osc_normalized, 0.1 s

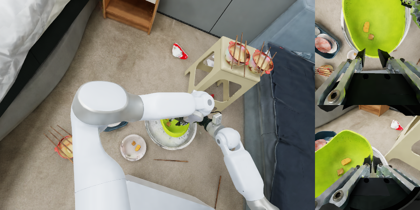R 627 23 227, 56 53 -64, 69 -73 0, 9. L 496 96 270, 6 -3 -100, -7 -100 2, 38. Camera 194 302 1025, 43 -11 -90, 29 -92 26

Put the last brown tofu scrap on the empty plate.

[0.000, 0.000, 0.000, 0.000, 0.000, 0.000, 1.00, 0.020, 0.002, -0.007, 0.014, 0.017, 0.027, 0.16]
